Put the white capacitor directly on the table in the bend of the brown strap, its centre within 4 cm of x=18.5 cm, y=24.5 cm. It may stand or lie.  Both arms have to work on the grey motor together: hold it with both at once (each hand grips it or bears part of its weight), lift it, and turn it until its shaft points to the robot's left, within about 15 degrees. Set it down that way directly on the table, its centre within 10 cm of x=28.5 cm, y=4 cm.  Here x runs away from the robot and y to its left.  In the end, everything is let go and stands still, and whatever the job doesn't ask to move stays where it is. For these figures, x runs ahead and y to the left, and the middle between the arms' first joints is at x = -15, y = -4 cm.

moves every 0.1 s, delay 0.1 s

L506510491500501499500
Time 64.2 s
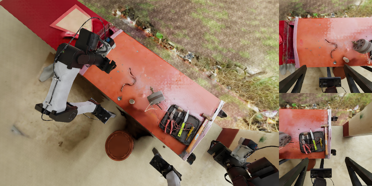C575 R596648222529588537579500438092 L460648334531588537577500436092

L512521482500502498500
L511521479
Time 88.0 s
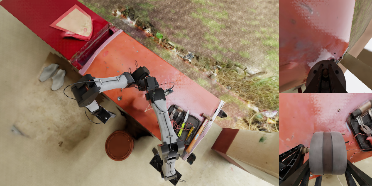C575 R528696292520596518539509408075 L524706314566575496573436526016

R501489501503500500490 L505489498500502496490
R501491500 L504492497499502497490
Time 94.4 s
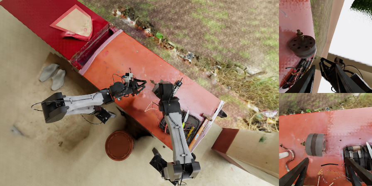C575 R545684297525585547577512438092 L511676310591519537509405528050

R505488494503502501500 L496502498
R505490494503502501500 L497503498
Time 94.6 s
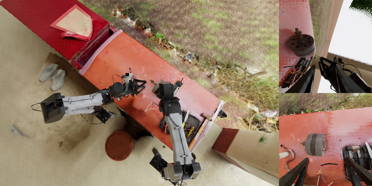C575 R545683296525585547577512437092 L511675309591518537508404528050

R505490494503502501500 L497503499
R505490494503502501500 L497502499
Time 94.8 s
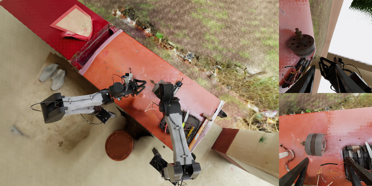C575 R546683296525585547577512437092 L511676309591519537508404528050

R504489497503502501500 L497501499
R502493499
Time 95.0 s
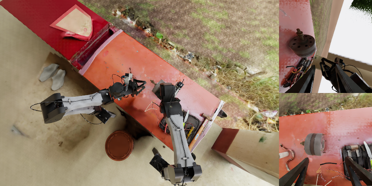C575 R546682295525584548576513437092 L511676309591519536509404527050

hold
hold
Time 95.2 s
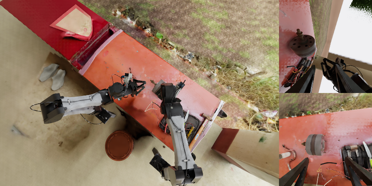C575 R547680295525584549576514437092 L510676309591519536510404526050

hold
hold
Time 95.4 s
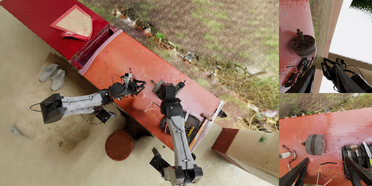C575 R547680295525584549576514436092 L510676309591519536510404526050

hold
hold
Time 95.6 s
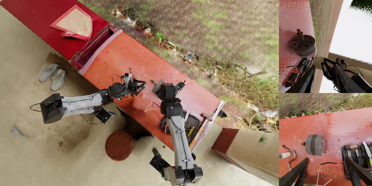C575 R547680295525584549576514436092 L510676309591519536510404526050

hold
hold
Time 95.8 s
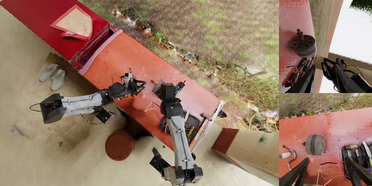C575 R547680295525584549576514436092 L510676309591519536510404526050

hold
hold
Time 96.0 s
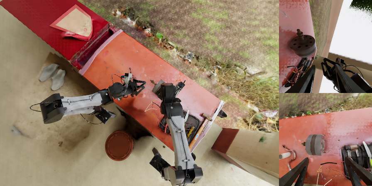C575 R547680295525584549576514436092 L510676309591519536510404526050

hold
hold
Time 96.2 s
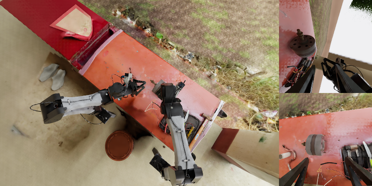C575 R547680295525584549576514436092 L510676309591519536510404526050

hold
hold
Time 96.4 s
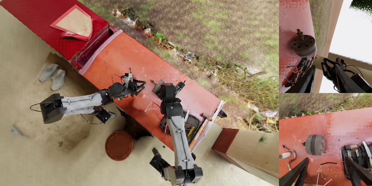C575 R547680295525584549576514436092 L510676309591519536510404526050

done
